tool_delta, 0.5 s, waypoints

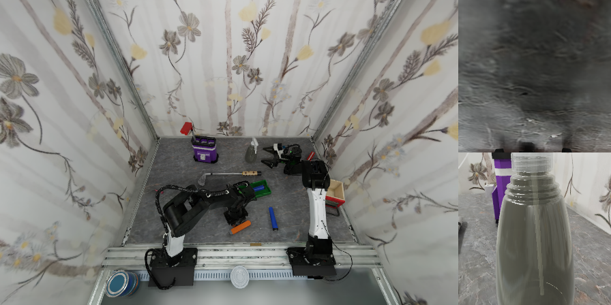R 227 824 650, -97 0 23, 23 0 97, 96. L 48 879 256, 12 97 -23, 90 -1 43, 34. Camera 897, 1 78 63, 100 -1 0

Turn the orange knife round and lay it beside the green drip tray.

R500500500500500500501 L501499502501500500466
